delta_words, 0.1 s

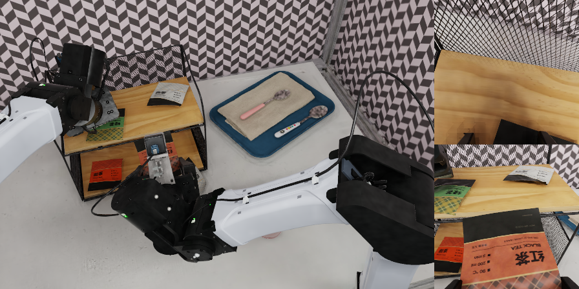R -106 575 434, -21 30 93, 97 -2 23, 72. L -257 562 569, -17 72 68, 90 -16 40, 48. Camera 745, 0 76 65, 100 0 0

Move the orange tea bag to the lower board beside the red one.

R left 14 down 20 near 5 tipaway 2 cw 7 tipleft 3 close 3 L left 1 down 10 near 5 tipnear 2 close 1
